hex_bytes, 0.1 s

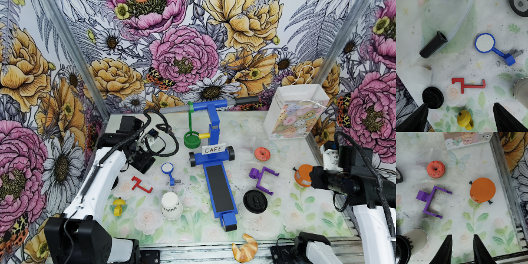R 407 622 325, 8 81 58, 99 1 -14, 26. L -222 670 416, -2 93 36, 82 22 -52, 81. Camera 860, 0 77 64, 100 0 0

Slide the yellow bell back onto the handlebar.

800800800800800800B747777DB83E7ED7AE77D220
